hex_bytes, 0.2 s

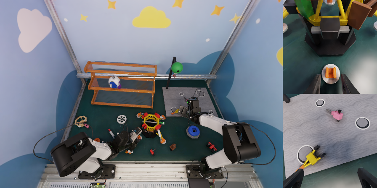R 347 810 506, 11 77 63, 95 11 -30, 93. L -8 853 329, 61 59 53, 65 0 -76, 37. Camera 882, 2 77 64, 100 -2 0

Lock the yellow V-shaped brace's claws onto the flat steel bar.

7956E279D709637A080377E38067A27FF7DF7FF980
